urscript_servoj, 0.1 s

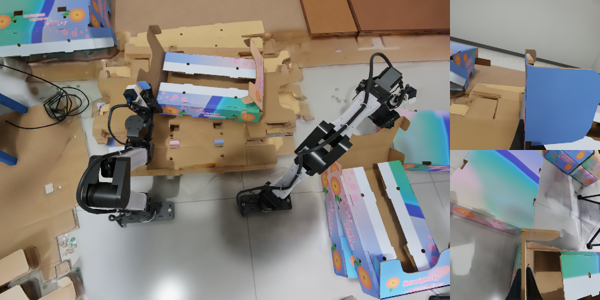R joints -51 107 101 -52 43 9, 197 -655 243, -28 -73 -62, -87 -8 48, 3. L joints -8 84 24 68 -1 -14, 406 178 244, 98 -11 15, -14 -96 25, 3. Camera -151 -29 1017, 36 -6 -93, -8 -100 3
servoj([-0.8903, 1.8738, 1.7577, -0.9019, 0.7532, 0.1614]) # right
rq_move(247) # right
servoj([-0.1413, 1.4716, 0.4206, 1.1916, -0.0260, -0.2457]) # left
rq_move(247) # left

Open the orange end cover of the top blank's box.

servoj([-0.8835, 1.9020, 1.7724, -0.9098, 0.7994, 0.1482]) # right
rq_move(205) # right
servoj([-0.1405, 1.4622, 0.4238, 1.1769, -0.0353, -0.2449]) # left
rq_move(255) # left
